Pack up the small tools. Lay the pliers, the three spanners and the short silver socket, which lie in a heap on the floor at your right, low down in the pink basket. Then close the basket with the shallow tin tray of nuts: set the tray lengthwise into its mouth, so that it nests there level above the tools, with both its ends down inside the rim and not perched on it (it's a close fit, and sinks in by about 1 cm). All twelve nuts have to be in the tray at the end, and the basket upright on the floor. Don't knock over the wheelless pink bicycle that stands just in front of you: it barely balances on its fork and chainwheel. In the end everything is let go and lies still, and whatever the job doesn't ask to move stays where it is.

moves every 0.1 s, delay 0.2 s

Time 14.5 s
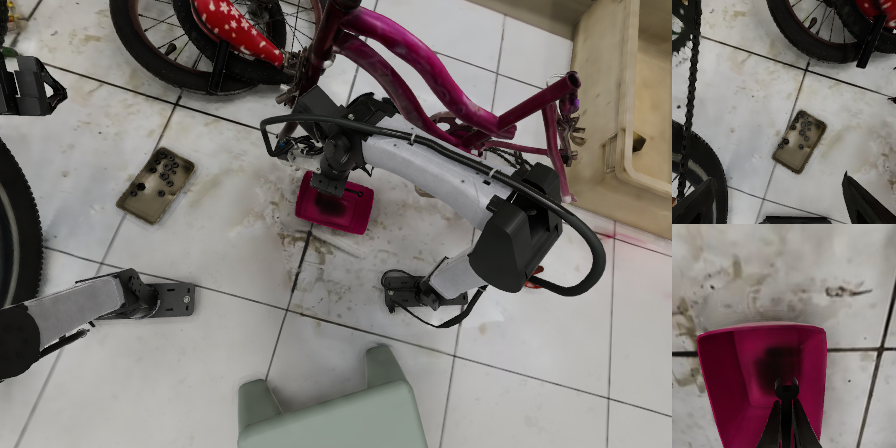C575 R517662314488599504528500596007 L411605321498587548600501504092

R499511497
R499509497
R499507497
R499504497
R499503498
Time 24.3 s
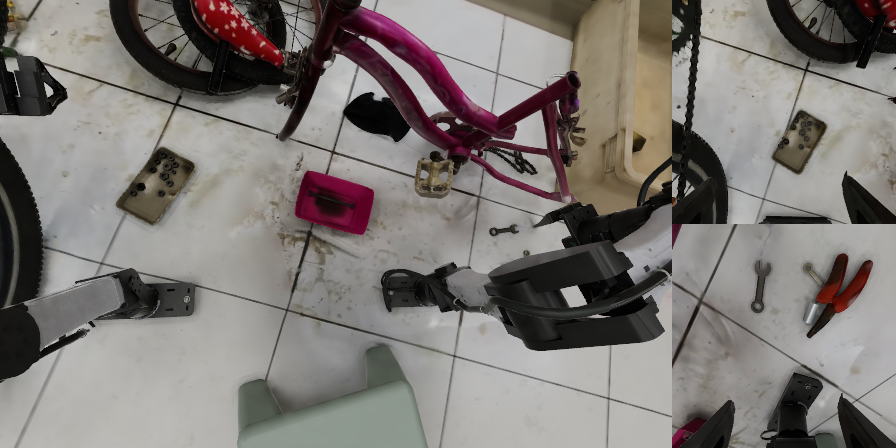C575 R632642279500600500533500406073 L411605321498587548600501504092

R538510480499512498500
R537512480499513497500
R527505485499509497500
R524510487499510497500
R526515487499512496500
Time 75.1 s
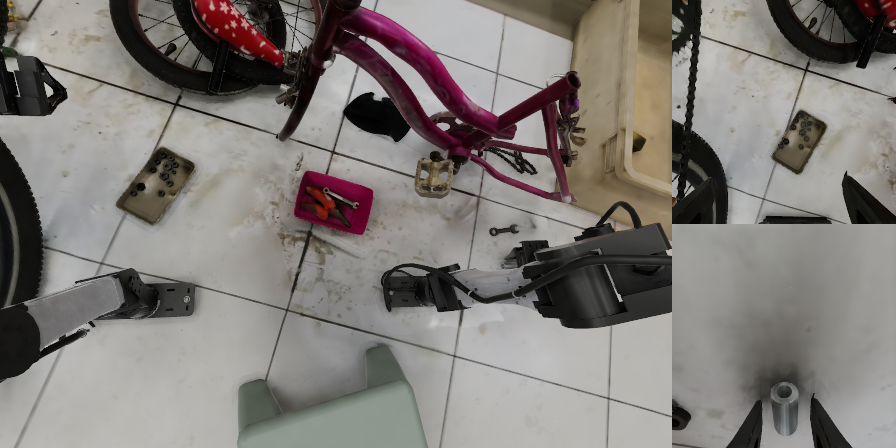C575 R638681273499600499506499400032 L411605321498588548600501504092

R500500500500499501468
R500500501500499501468
R500500501500500500484
R500500501500500500484
R500500501500500500484
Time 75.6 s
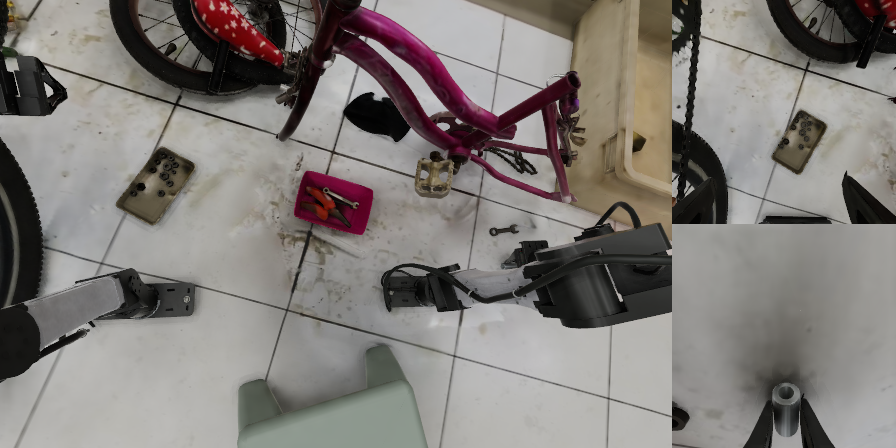C575 R638682273499600499507499400018 L411605321498588548600501504092

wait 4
R511479503501500495490
R522459506503500490490
R523444506503499488490
R522437506503497488490
R510438505502491491490
R504439506501485493490
R497438509501480493490
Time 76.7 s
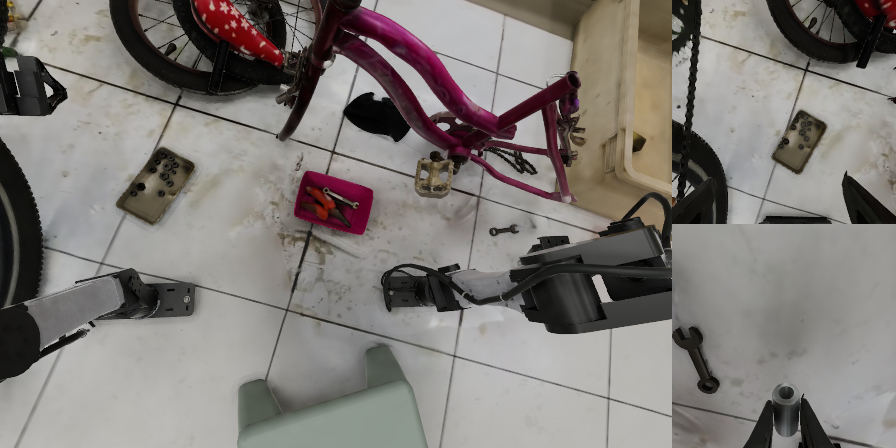C575 R640666273503600500508499400018 L411605321498588548600501504092

R493437513501476492490
R481440518501474492490
R472443521502473493490
R470453523503476491490
R473462524505478489490
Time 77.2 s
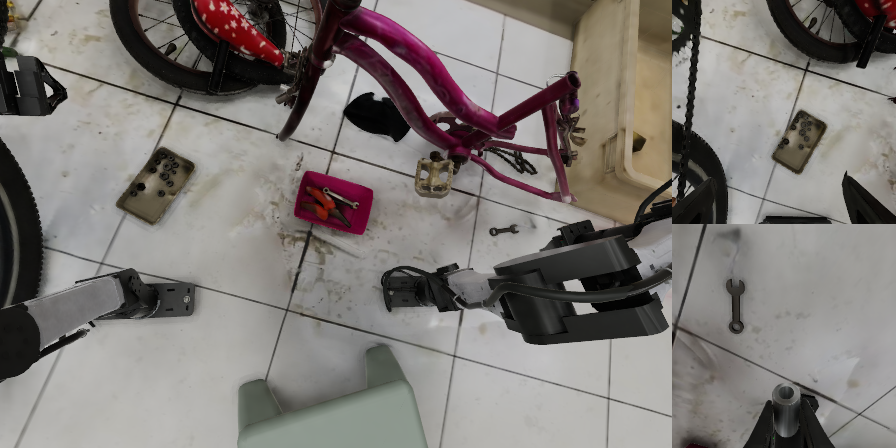C575 R631645277503600500536499407018 L411605321498588548600501504092

R479472519505484491490
R477475518506484490490
R474476521508483489490
R468477522509480489490
R465481519509480491490
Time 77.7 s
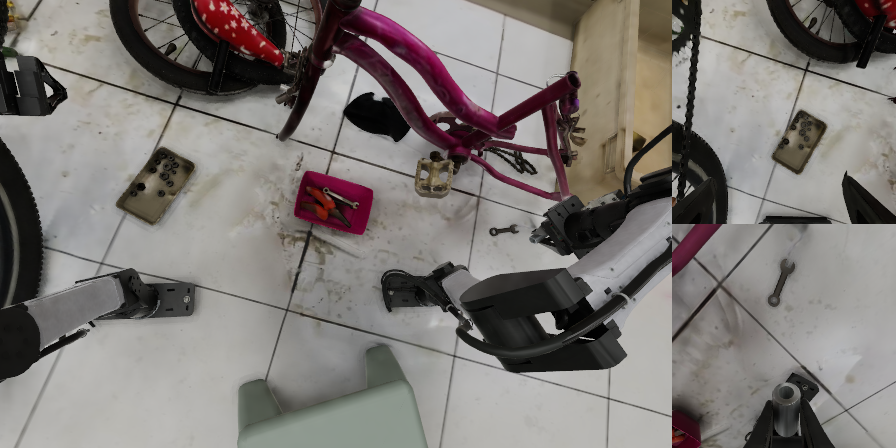C575 R619634287515598510562498421018 L411605321498588548600501504092

R463487516508480494490
R462490514507481496490
R461492513507480497490
R461494511506480498490
R462494508506480499490
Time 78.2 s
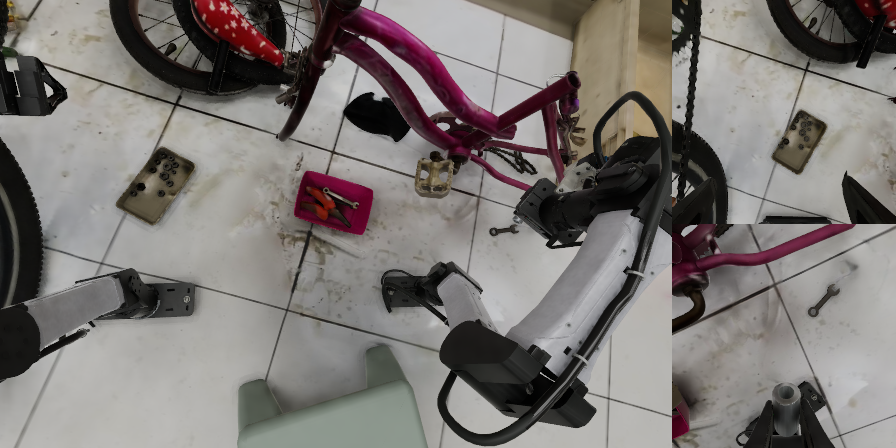C575 R606629294519595524582499442018 L411605321498588548600501504092

R463494506506480499490
R463494504506480500490
R463495503505480501490
R464495502504480501490
R464497501502480502490
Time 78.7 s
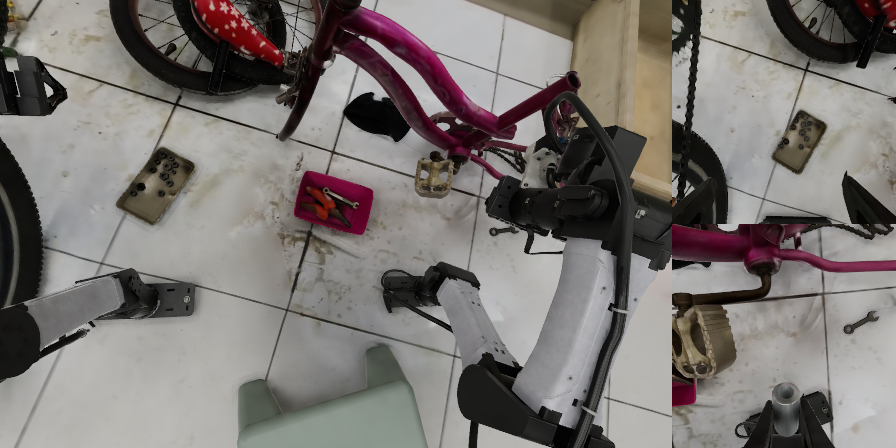C575 R591627297511592537596500471018 L411605321498588548600501504092

R465498499501480502490
R465498498500480502490
R465499499498480502490
R464500500496480502490
R462500501494480501490
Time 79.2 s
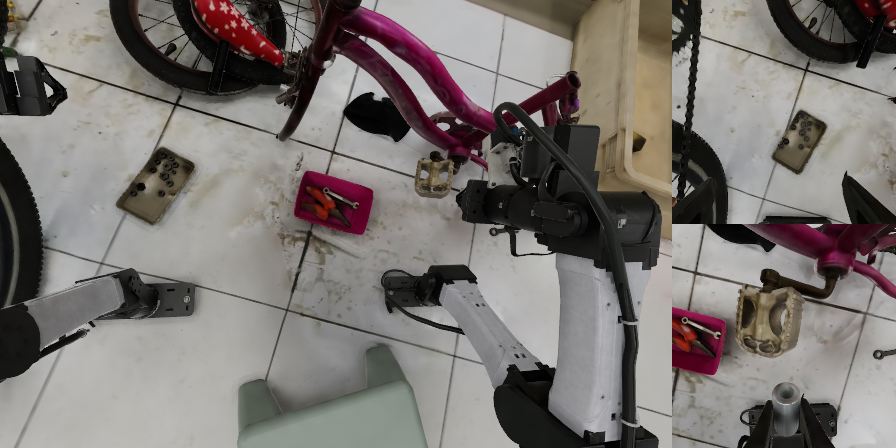C575 R575627298497592539600502504018 L411605321498588548600501504092

R460499502494480500490
R458497504494481499490
R458497506493482499490
R471495505496489499490
R472498506496489498490
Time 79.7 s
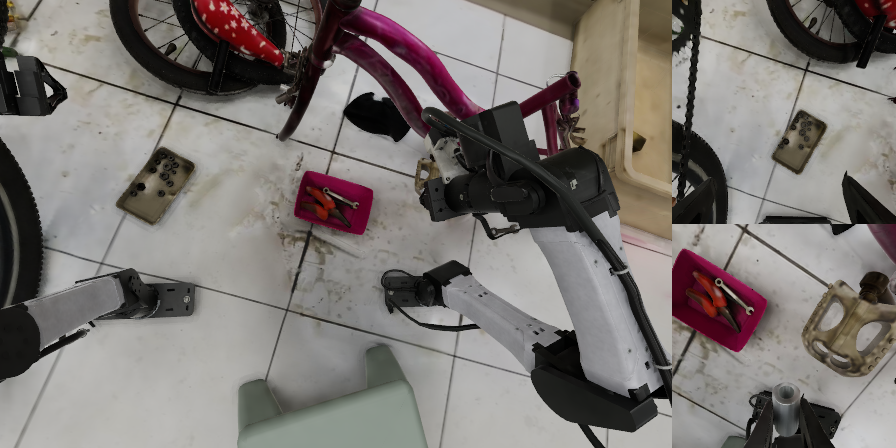C575 R559631299490597522594502535018 L411605321498588548600501504092

R468499506495486497490
R463503509494483495490
R464508510493481494490
R466512509494480495490
R467516509495479496490
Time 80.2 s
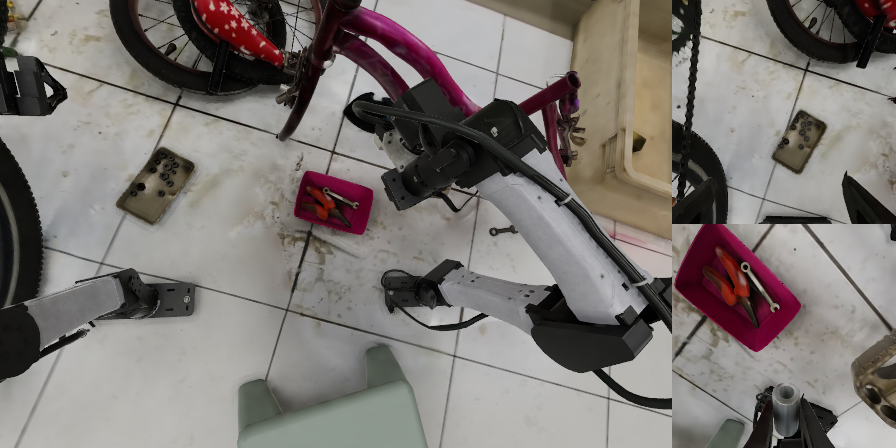C575 R546637302497600506585499552018 L411605321498588548600501504092

R472512508498483498490
R475516506500482500490
R476520505502481502490
R480524501501481501490
R490530497498483499490
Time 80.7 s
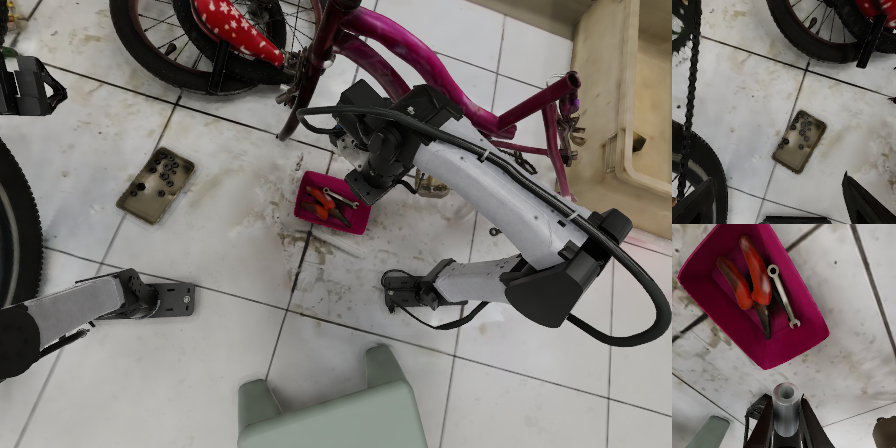C575 R534646306500600502572499570018 L411605321498588548600501504092

R495528498499487499490
R497523498499489500490
R498518498499491500490
R498512498499493500490
R499510498499495500490
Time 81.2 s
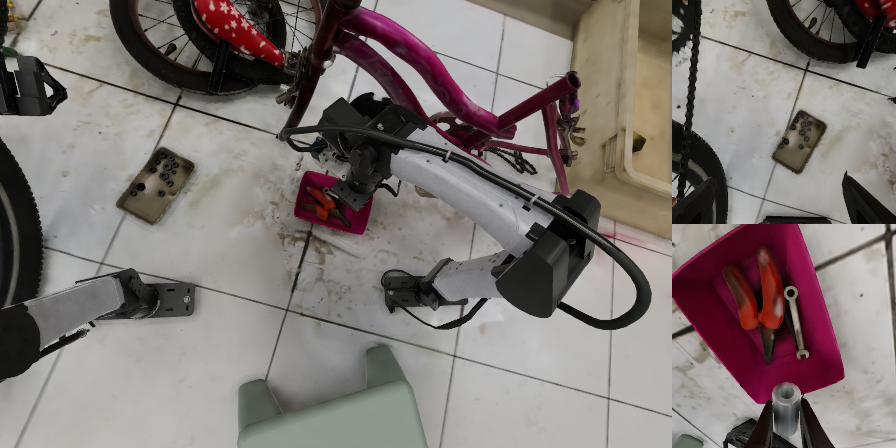C575 R532658306500600501561499580018 L411605321498588548600501504092

R500509498500497500490
R500509499
R501508499
R501508500
R501508500
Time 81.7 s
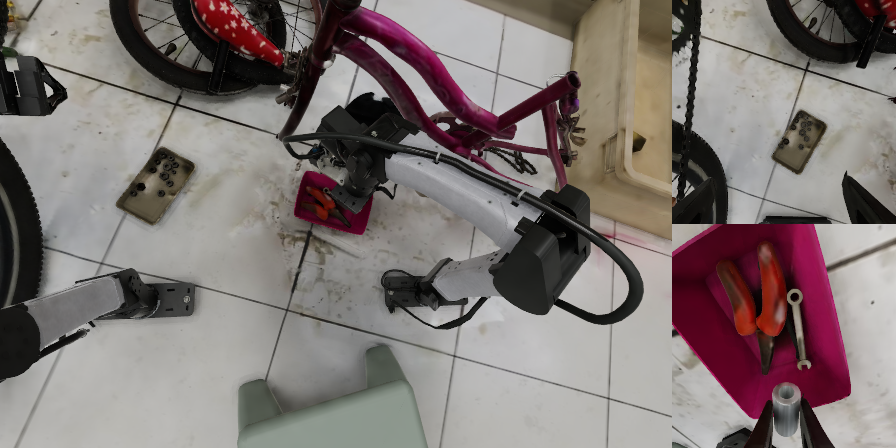C575 R532662306501600501558499581018 L411605321498588548600501504092

R501506500
R501503499
hold
hold
hold
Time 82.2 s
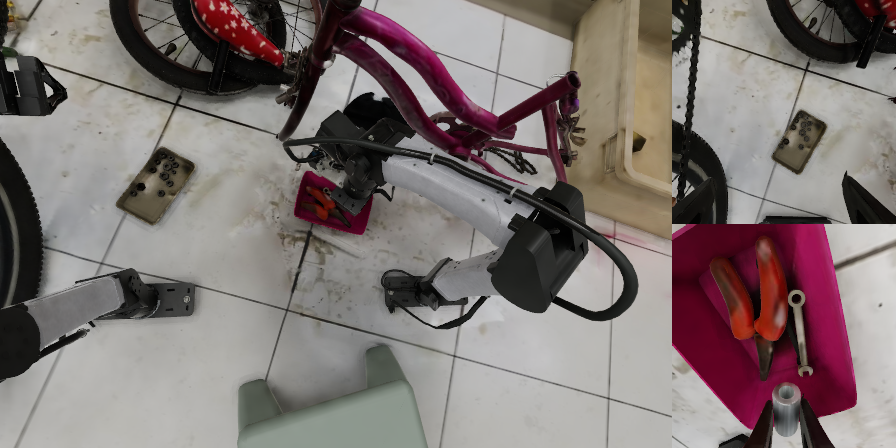C575 R532665306501600501558499582018 L411605321498588548600501504092

hold
R500508500500500501490
R500515501
R502515499
R502514499
R501512499
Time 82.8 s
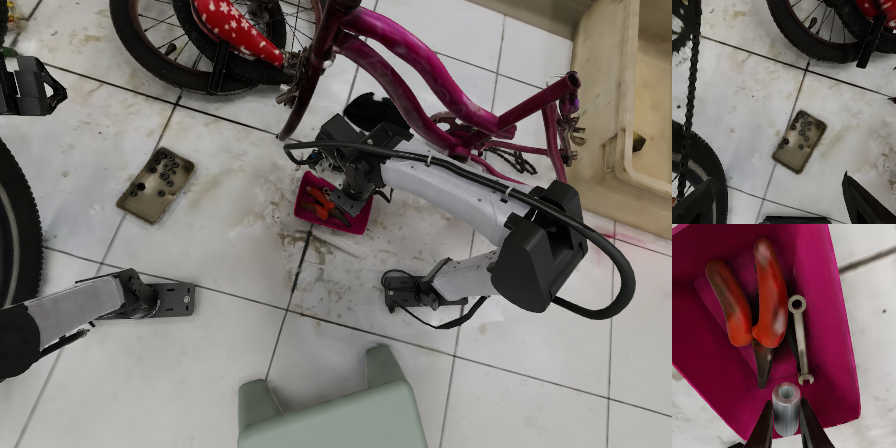C575 R532669306500600502557499582018 L411605321498588548600501504092

R501512500
R502510499
R501509500
R501509500
R501509500
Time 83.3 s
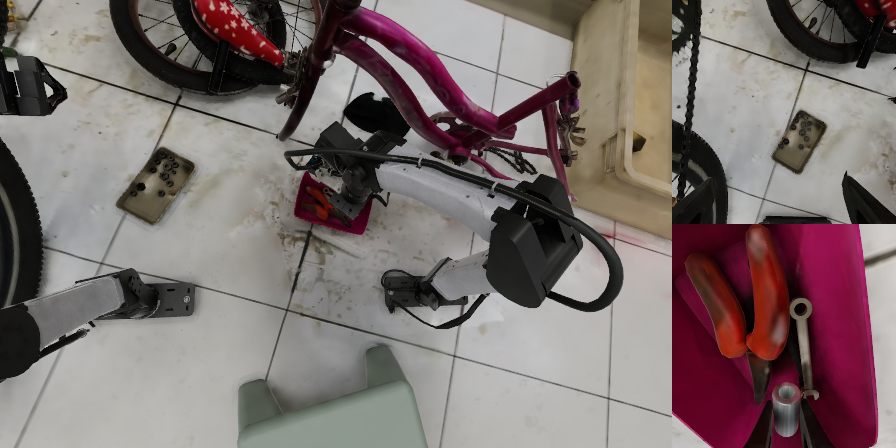C575 R532673306500600501557499582018 L411605321498588548600501504092

R502507499
R501503500499501500514
R501501500499501500510
R500501501499501500507
R500501501
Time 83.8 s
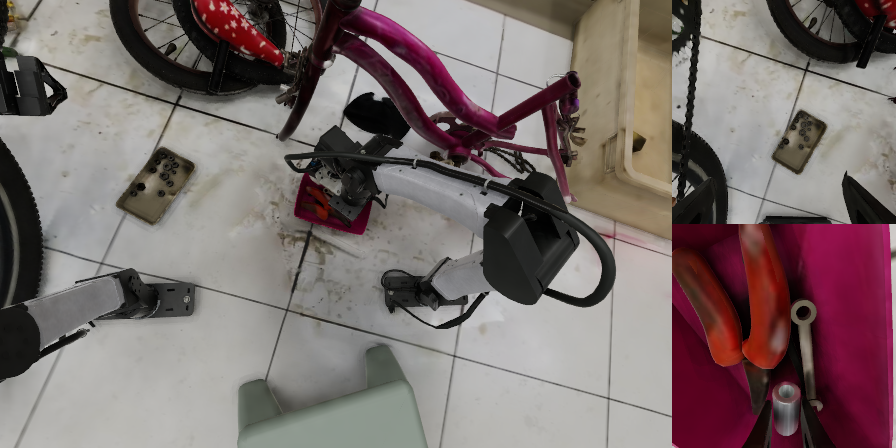C575 R532675306500600501557499582028 L411605321498588548600501504092

hold
hold
hold
hold
hold
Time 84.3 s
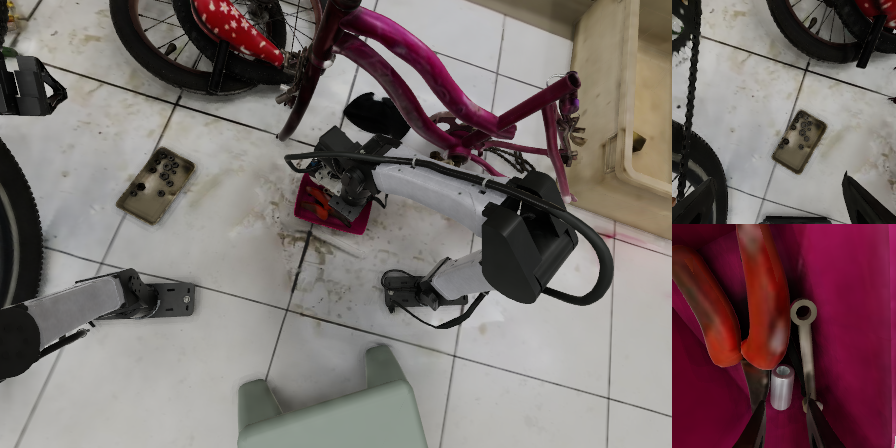C575 R533676306501600501557499582027 L411605321498588548600501504092

hold
R499498501
R499498501
R499498501
R499498501
R499498501
R499498501
R499498501
R499498501
R498498501
R499499501
R499499501
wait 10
R492476508504500504500
R486454515508500508500
R487441514509503509500
R493439507507506508500
R502445499504513506500
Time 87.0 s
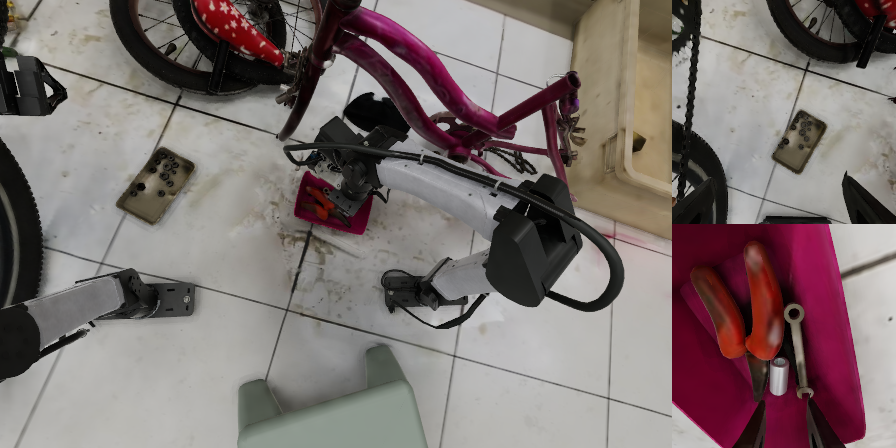C575 R530665309496600506558498581027 L411605321498588548600501504092

R505447497504520506500
R511447494504525507500
R516447493505527507500
R527452488505528507500
R534457485505527506500
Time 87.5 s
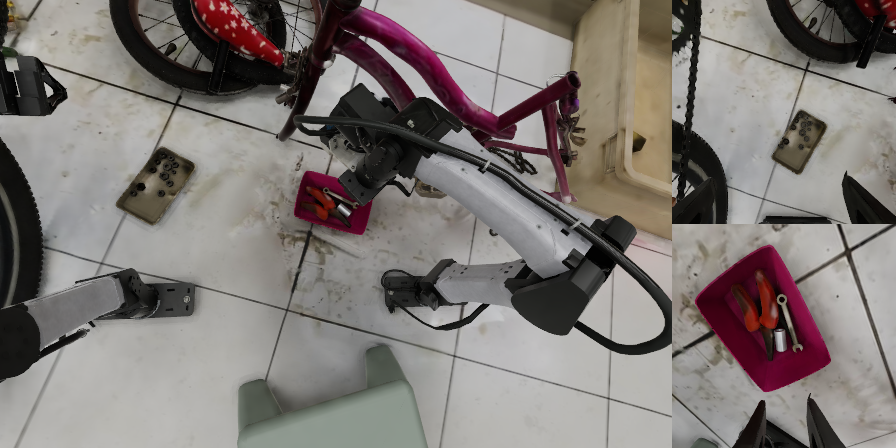C575 R534642306492599510574499567027 L411605321498588548600501504092

R539468486506526505500
R538477490508524505500
R528489494506518503500
R531497494505517502500
R536503493504519501500
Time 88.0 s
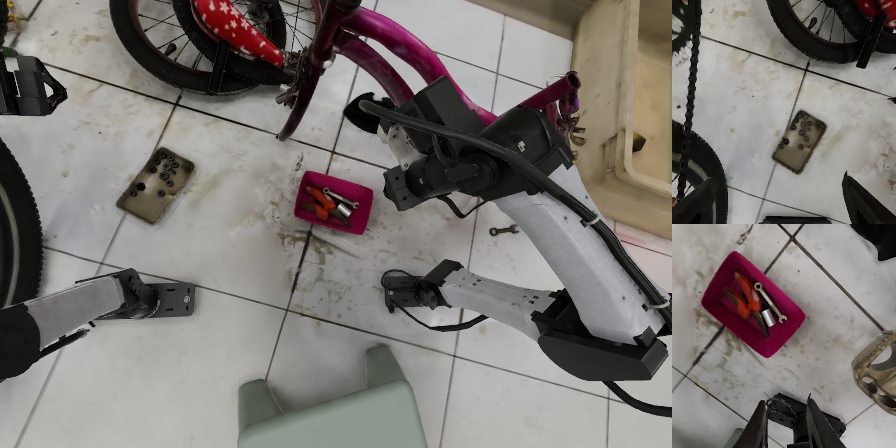C575 R548626301486596523591503541027 L411605321498588548600501504092

R543504492506521500500
R546503492507521500500
R533506495504514498500
R532508496502513497500
R534510496502515496500
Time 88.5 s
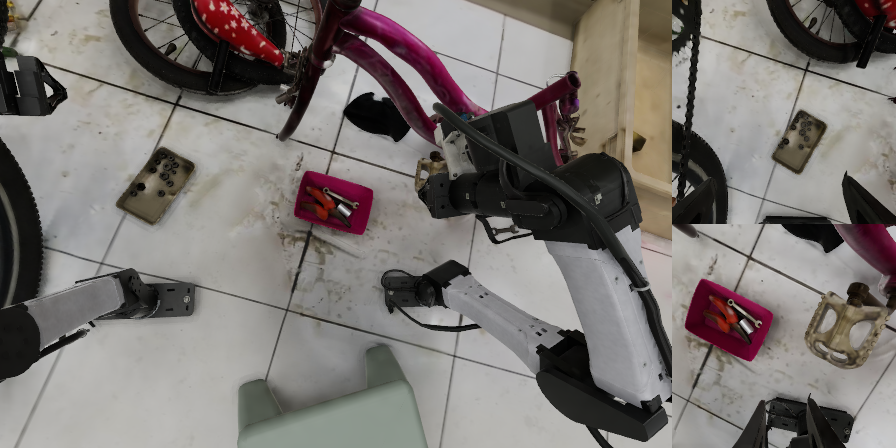C575 R563623299489592537599506516027 L411605321498588548600501504092

R540511496501518496500
R540511495500519495500
R537510495499520495500
R535511495497520496500
R535511495496521497500
